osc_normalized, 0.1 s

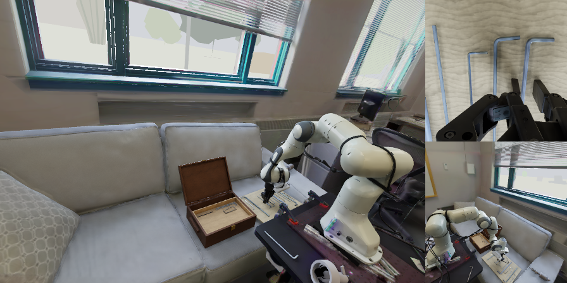R 490 -196 30, -10 4 -99, -6 100 5, 19. Camera -196 864 991, 73 -53 -43, -52 -84 16

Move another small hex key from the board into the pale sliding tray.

[0.000, 0.000, 0.000, 0.000, 0.000, 0.000, 0.55]
